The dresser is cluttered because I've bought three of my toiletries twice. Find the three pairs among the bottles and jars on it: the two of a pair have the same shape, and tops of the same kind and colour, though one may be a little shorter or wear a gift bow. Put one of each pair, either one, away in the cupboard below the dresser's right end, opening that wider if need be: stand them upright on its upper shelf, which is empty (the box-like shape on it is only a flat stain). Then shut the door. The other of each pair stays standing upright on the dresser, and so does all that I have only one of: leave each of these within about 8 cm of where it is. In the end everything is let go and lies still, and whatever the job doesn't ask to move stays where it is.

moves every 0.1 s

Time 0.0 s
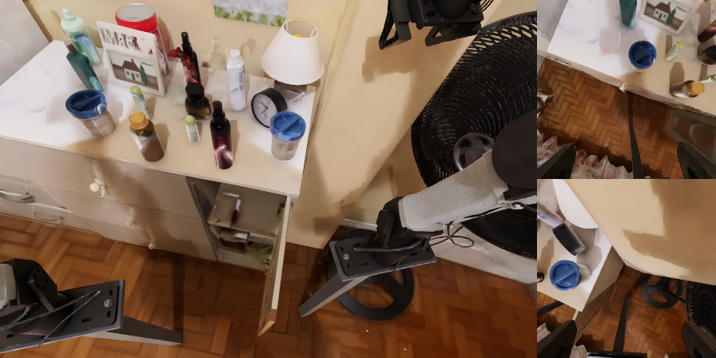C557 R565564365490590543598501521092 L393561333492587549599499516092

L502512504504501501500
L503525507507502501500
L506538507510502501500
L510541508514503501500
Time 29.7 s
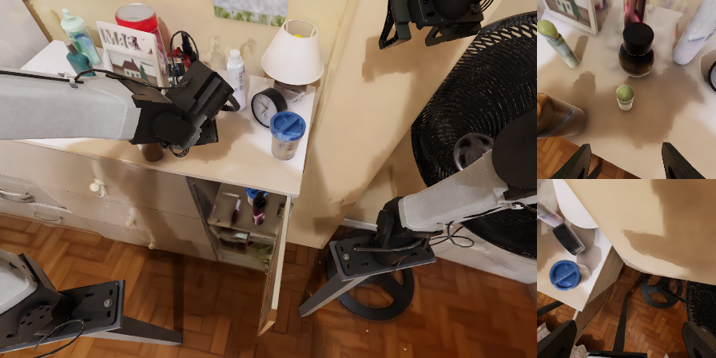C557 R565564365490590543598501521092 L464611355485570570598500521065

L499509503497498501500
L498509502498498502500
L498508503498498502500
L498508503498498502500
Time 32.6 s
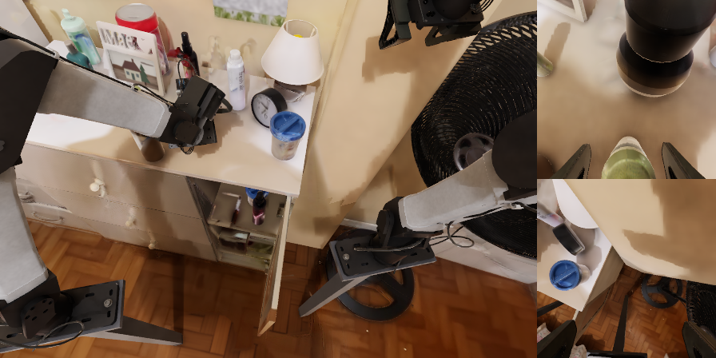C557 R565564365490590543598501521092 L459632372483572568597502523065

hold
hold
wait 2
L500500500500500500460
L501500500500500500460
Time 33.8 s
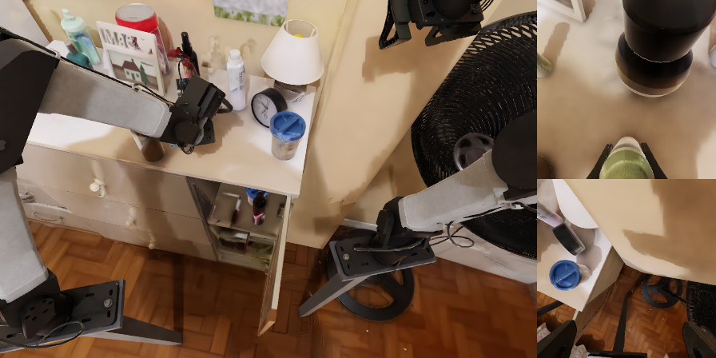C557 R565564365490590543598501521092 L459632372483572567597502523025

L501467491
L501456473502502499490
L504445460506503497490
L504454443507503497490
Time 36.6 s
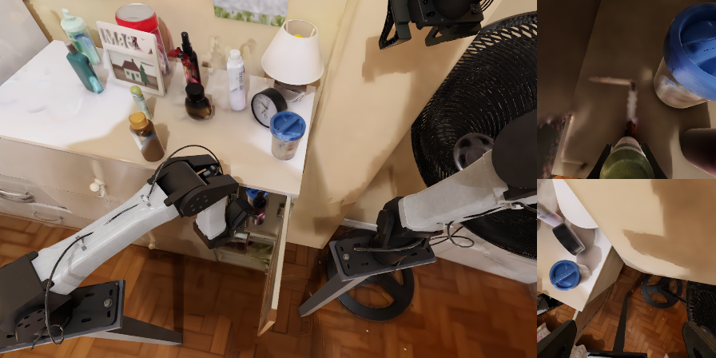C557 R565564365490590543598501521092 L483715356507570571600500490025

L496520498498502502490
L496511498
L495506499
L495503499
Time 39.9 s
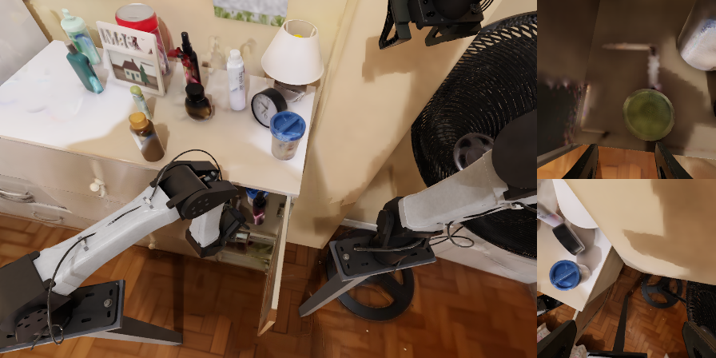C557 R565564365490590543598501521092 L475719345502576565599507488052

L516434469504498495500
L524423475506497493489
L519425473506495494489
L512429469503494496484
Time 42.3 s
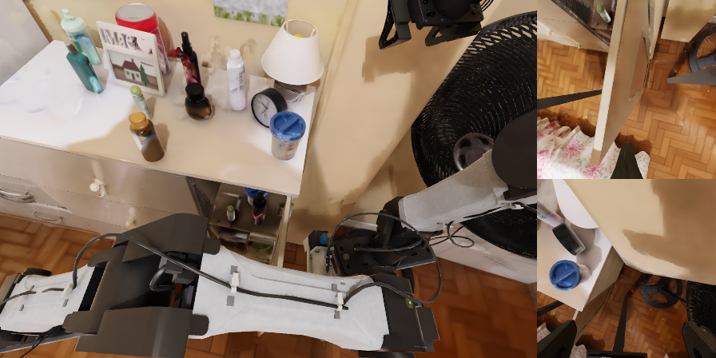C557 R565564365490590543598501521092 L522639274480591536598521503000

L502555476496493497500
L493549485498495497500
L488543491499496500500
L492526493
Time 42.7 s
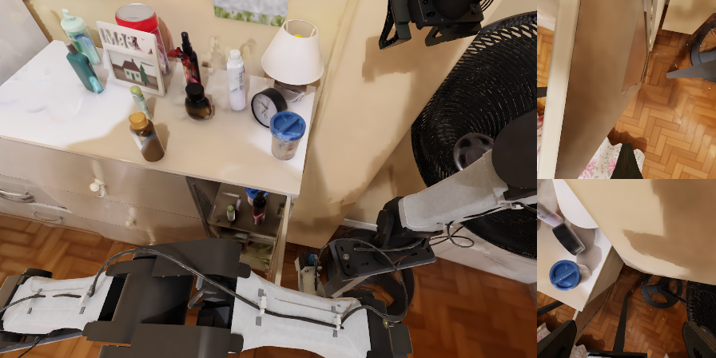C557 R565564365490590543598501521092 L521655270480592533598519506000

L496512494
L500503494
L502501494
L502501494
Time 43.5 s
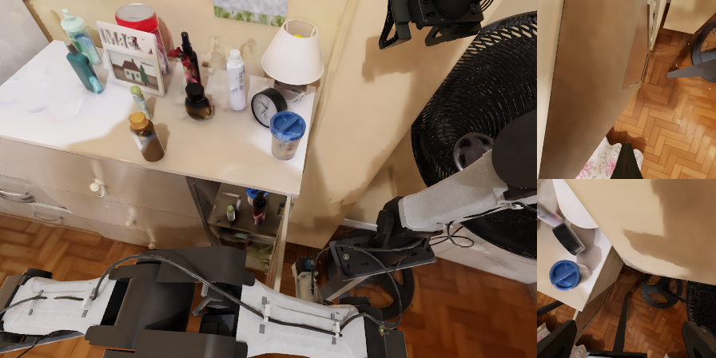C557 R565564365490590543598501521092 L521657269481593532598518508000

hold
L491500502
L482500504
L470496506501502500500
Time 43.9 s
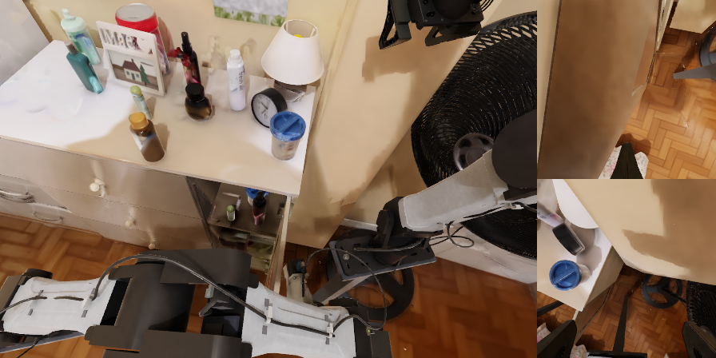C557 R565564365490590543598501521092 L515662269478592533597521508000

L470484507501503496500
L462477513502506496500
L451479519504508499500
L444482526507509502500
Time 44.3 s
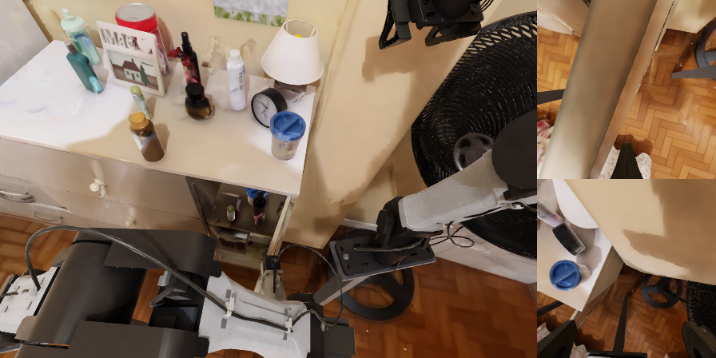C557 R565564365490590543598501521092 L503660271485593534599515503000

L443484532509510503500
L445486540510510503500
L446487546511510503500
L448487552513510503500
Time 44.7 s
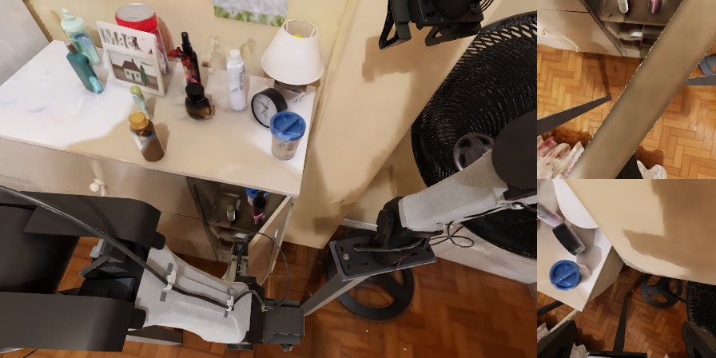C557 R565564365490590543598501521092 L487659280490591541599513495000

L450487555514511503500
L453486560515511503500
L455486563516511503500
L460486563517511504500
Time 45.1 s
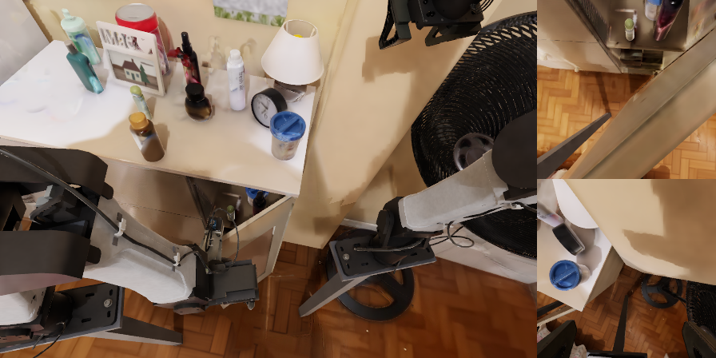C557 R565564365490590543598501521092 L475659296500587549599506489000

L464486562518512504500
L468487559518511505500
L471487556517511506500
L476486556517510506500
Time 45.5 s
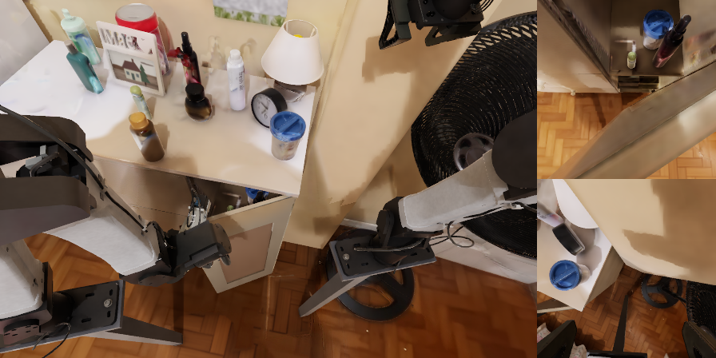C557 R565564365490590543598501521092 L469658311511581557598500481000

L479487556517510506500
L483488558518509505500
L487489559517509504500
L491489559517509503500
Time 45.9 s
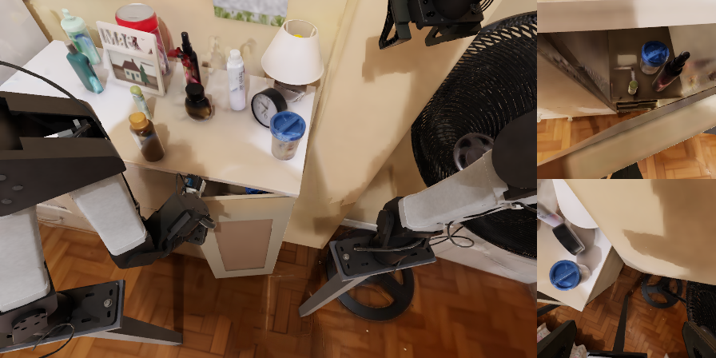C557 R565564365490590543598501521092 L466658326521573565596497472000

L495489559517509501500
L498490554514507502500
L501492550511504503500
L504492544509502502500
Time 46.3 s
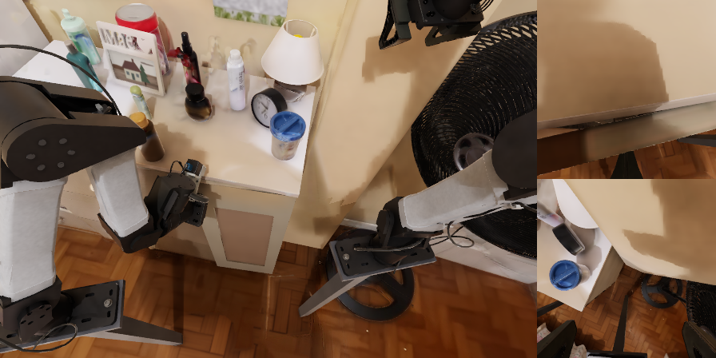C557 R565564365490590543598501521092 L466658339527567569594498465000

L505492539507501502500
L505490529506500501500
L505487527507499500500
L505486525508499499500
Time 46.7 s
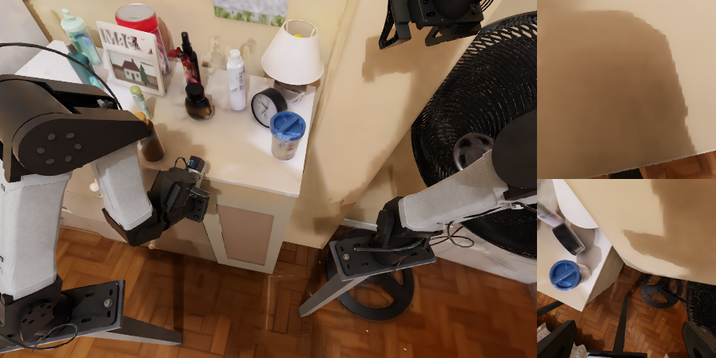C557 R565564365490590543598501521092 L466660341527568568593500464000

L505486525508498499500
L505485525508498498500
L505485525508498498500
L504485522507498498500
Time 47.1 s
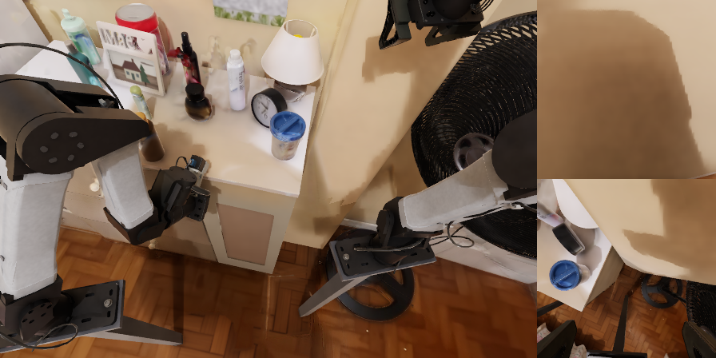C557 R565564365490590543598501521092 L466660342527568569593500463000

L504485521507498498500
L504485521507498498500
L504485521507498498500
L504485521507498498500
L504485521507498498500
L504485521507498498500
L504485521507498498500
L504485521507497498500
L504485521507497498500
L500500500500500500500
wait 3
L498489489499500501500
L495479477497500501500
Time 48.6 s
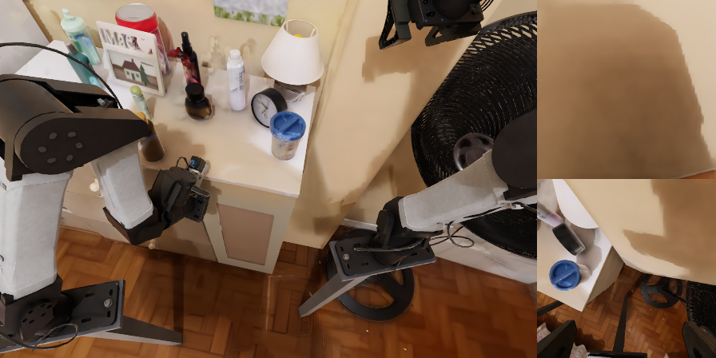C557 R565564365490590543598501521092 L464660340525570567593502463000

L493466471496499501523
L497456474498499499523
L499456480498498498538
L498459484498498499524
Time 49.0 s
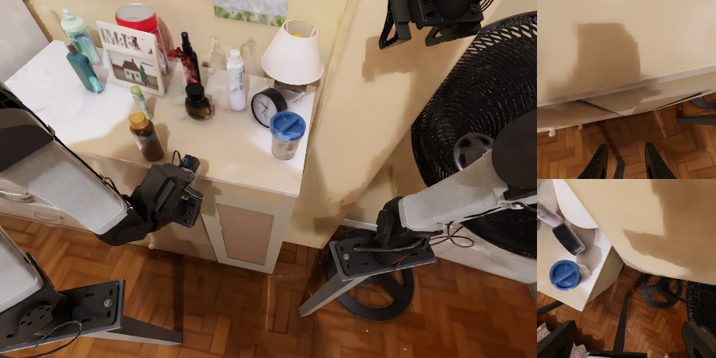C557 R565564365490590543598501521092 L462649331523576561593502462040

L498461486498498499534
L500460488498499498523
L504459493500499497534
L508459496501499496524
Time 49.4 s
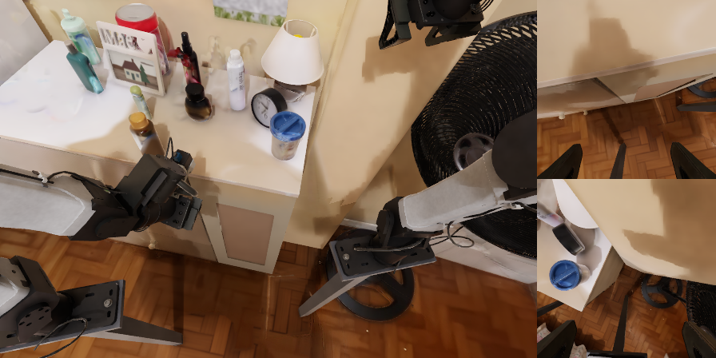C557 R565564365490590543598501521092 L459640325519581555593503463086

L509470500502499496511
L508480503503499496500
L506488503503499497500
L504490502502500498500
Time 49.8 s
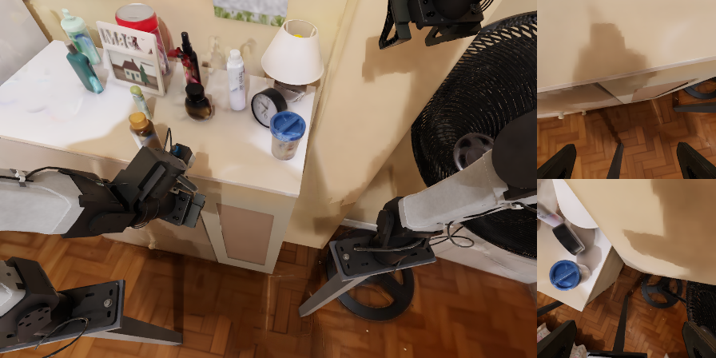C557 R565564365490590543598501521092 L461636325520581556593502463091

L504490502502500498500
L504490502502500498500
L505491503503500498500
L503494502
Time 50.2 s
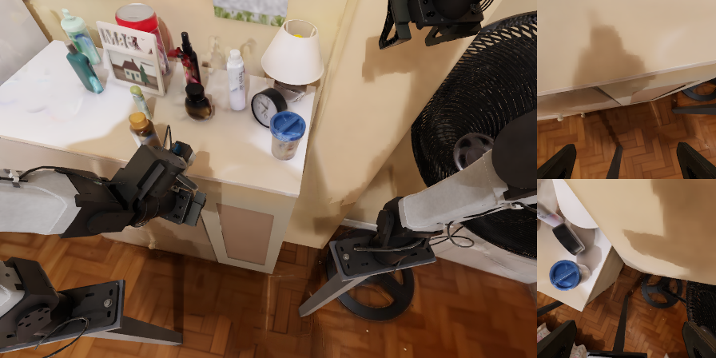C557 R565564365490590543598501521092 L461634325522580557593501463091

L500498501
hold
hold
hold
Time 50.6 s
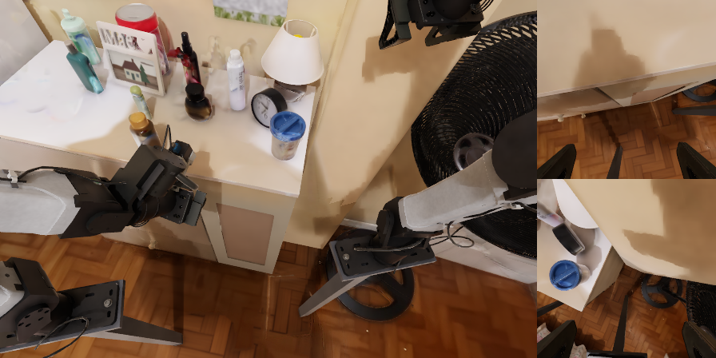C557 R565564365490590543598501521092 L461634325521579557593501463091

hold
hold
hold
hold
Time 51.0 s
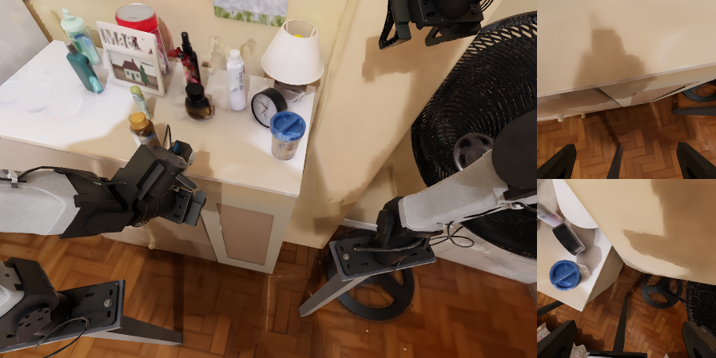C557 R565564365490590543598501521092 L461634325521579557593501464091

hold
hold
hold
hold
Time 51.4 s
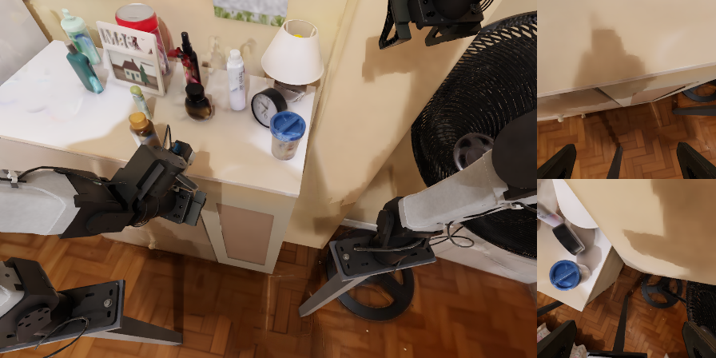C557 R565564365490590543598501521092 L461634325521579557593501464091

hold
hold
hold
hold
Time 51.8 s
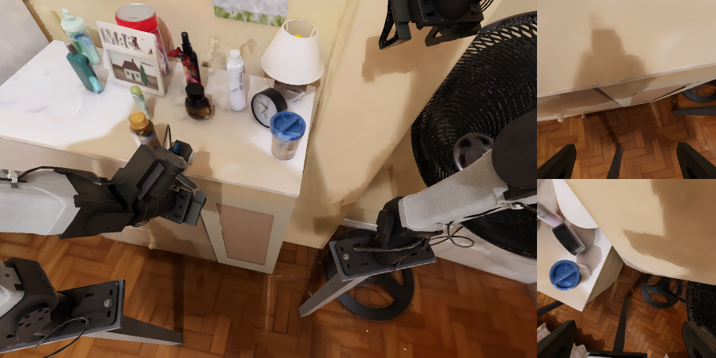C557 R565564365490590543598501521092 L462634325522579557593501464091

done
